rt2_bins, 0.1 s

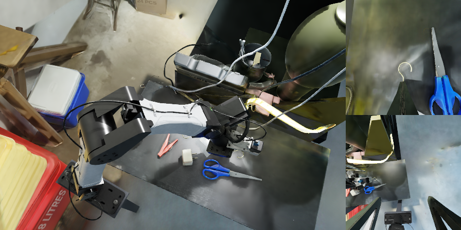R 273 -313 309, 48 -3 -88, -3 -100 1, 92. L 303 -52 17, 11 -46 -88, -99 -14 -6, 2. Camera 25 -6 814, 34 19 -92, 48 -88 -1

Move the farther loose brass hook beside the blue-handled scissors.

0 128 128 128 128 128 128 0 128 128 128 128 128 128 255
